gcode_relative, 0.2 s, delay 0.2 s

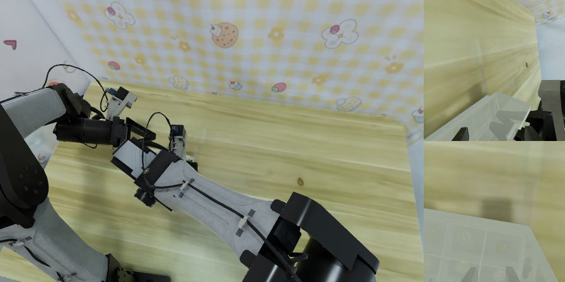R 274 142 35, 42 3 -91, 5 -100 -1, 25. L 336 226 92, 17 -87 -45, -22 -48 85, 49. Camera 101 11 615, 41 10 -91, 11 -99 -6

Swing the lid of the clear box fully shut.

T1 G91 G1 X0.0 Y0.0 Z0.0 A-0.3 B0.0 C0.0 S25.8
T2 G91 G1 X-0.2 Y0.3 Z0.2 A0.1 B0.0 C-0.2 S48.4
